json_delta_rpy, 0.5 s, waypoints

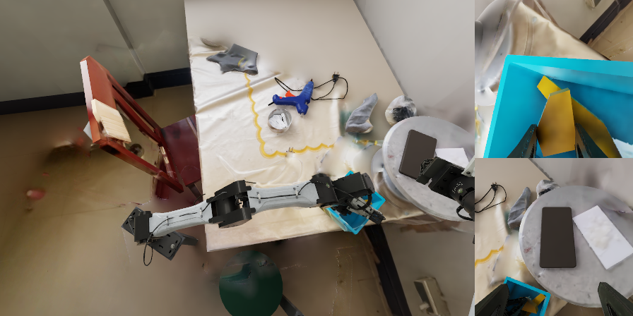R 502 -315 286, 73 3 -68, 5 -100 1, 91. L 432 -228 49, 39 -59 -71, -86 4 -51, 37. Camera 94 32 801, 33 19 -92, 50 -86 0

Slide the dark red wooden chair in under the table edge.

{"right": {"position": {"x": 0.5, "y": 0.0, "z": 2.1}, "rotation": {"roll": 0.0, "pitch": -0.3, "yaw": 0.0}, "grip": 1.00}, "left": {"position": {"x": -0.8, "y": 0.2, "z": -3.5}, "rotation": {"roll": 0.5, "pitch": 0.1, "yaw": 0.0}, "grip": 0.53}}
